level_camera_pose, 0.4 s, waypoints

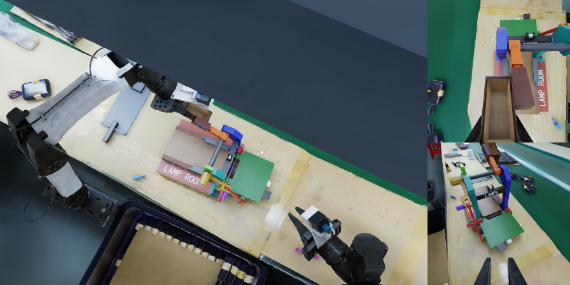R 194 849 65, -58 41 71, 77 0 63, 20. L -60 822 322, 48 86 -18, -39 3 -92, 32. Camera 1053, 0 96 27, 100 0 0
R548712266442541571577500563020 L485705331548586482461503408032

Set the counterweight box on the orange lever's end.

R548712266442541570577500564021 L486707330548586481461502408000
